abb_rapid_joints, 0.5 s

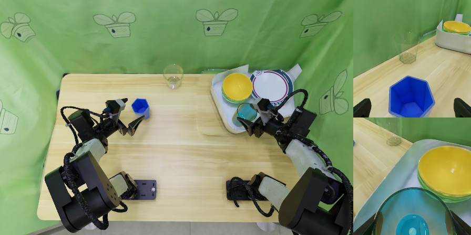R joints -26 74 23 -5 -58 -51, 277 -207 96, 64 63 -44, 70 -71 -2, 72. L joints 31 81 19 15 71 44, 284 215 113, 68 -70 -23, -71 -70 1, 94. Camera 21 44 830, 31 1 -95, 1 -100 -1
T_ROB_R: MoveAbsJ [-26.0,74.3,23.0,-5.2,-58.0,-51.2], vmax, fine, tool0;
T_ROB_R: g_MoveTo 71.7;
T_ROB_L: MoveAbsJ [31.2,80.9,19.2,15.4,71.5,43.9], vmax, fine, tool0;
T_ROB_L: g_MoveTo 93.6;

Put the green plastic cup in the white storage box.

T_ROB_R: MoveAbsJ [-26.1,73.7,23.4,-6.3,-57.5,-51.6], vmax, fine, tool0;
T_ROB_R: g_MoveTo 94.0;
